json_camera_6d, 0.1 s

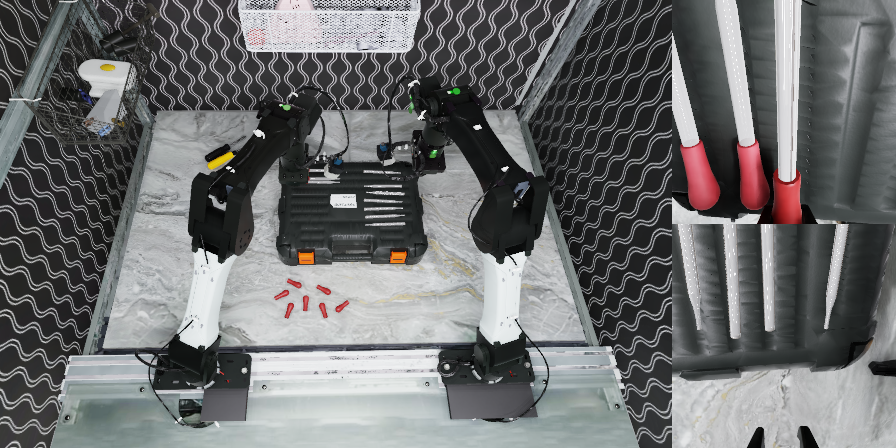R 202 -130 980, -3 38 92, -1 -92 38, 17. L -99 -109 1015, -2 39 92, -1 92 -39, 10. Camera 944, 2 -48 -88
{"right": {"position": [0.202, -0.130, 0.980], "rotation": [-0.999, -0.007, -0.033, -0.006, -0.924, 0.381], "gripper": 0.017}, "left": {"position": [-0.099, -0.109, 1.015], "rotation": [1.000, 0.019, 0.019, -0.010, 0.923, -0.386], "gripper": 0.010}}

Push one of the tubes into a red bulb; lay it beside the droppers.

{"right": {"position": [0.202, -0.130, 0.980], "rotation": [-0.999, -0.007, -0.033, -0.006, -0.924, 0.382], "gripper": 0.016}, "left": {"position": [-0.099, -0.101, 1.023], "rotation": [1.000, 0.022, 0.023, -0.011, 0.918, -0.397], "gripper": 0.000}}
